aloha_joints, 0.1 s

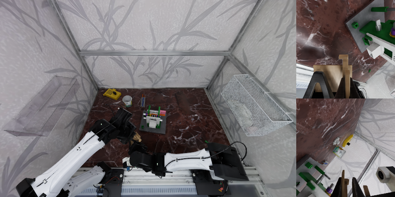R joints 85 104 61 12 43 -97, 160 155 155, 74 55 -38, -4 60 80, 17. L joints -34 62 59 -62 11 -85, 186 138 194, 24 -38 -89, 68 -59 44, 4. Camera -51 61 800, 64 -1 -77, -1 -100 0
[-0.601, 1.088, 1.035, -1.077, 0.185, -1.486, 0.05, 1.480, 1.823, 1.058, 0.208, 0.748, -1.701, 0.18]

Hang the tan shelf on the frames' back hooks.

[-0.600, 1.087, 1.036, -1.077, 0.182, -1.488, 0.00, 1.482, 1.822, 1.065, 0.196, 0.748, -1.703, 0.00]
